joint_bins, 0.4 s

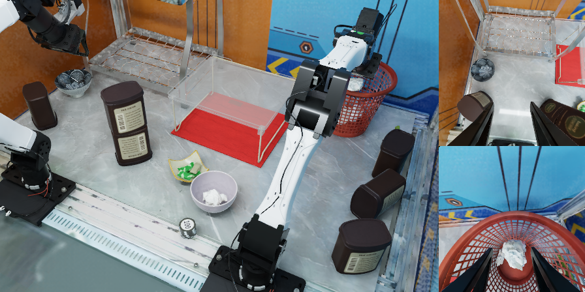R joints -4 134 127 -35 -2 1, 631 -343 177, 74 -2 -68, -6 -100 -3, 60. L joints 7 60 71 -65 1 1, 260 334 252, 58 5 -81, 9 -100 0, 57. Camera -437 -434 807, 66 32 -68, 44 -90 0

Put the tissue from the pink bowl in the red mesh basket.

128 128 129 126 128 128 166 128 128 128 128 128 128 154
